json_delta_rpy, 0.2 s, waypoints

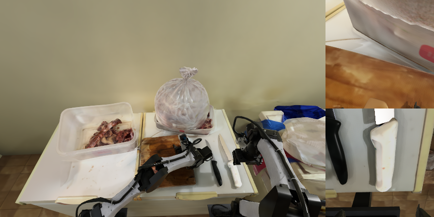R 200 -366 152, 1 -1 -100, -2 -100 1, 64. L 380 -80 42, 84 38 -38, 41 -91 -2, 60. Camera -89 6 886, 68 0 -74, -3 -100 -3

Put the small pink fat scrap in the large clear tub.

{"right": {"position": {"x": -0.1, "y": 0.1, "z": -0.1}, "rotation": {"roll": 0.0, "pitch": -0.1, "yaw": -0.1}}, "left": {"position": {"x": -1.1, "y": -2.1, "z": 2.1}, "rotation": {"roll": -0.1, "pitch": 0.5, "yaw": -0.3}, "grip": 0.67}}
